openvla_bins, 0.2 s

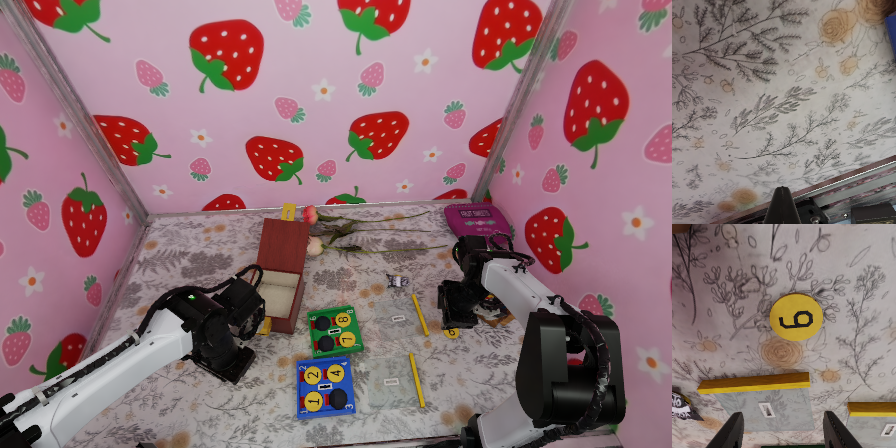R 264 226 796, -17 62 77, -4 78 -63, 51. L -212 305 670, -1 69 72, 90 32 -30, 0. Camera 810, 0 -68 -73

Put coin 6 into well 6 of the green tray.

137 132 139 123 160 141 150 128 128 128 128 128 128 0
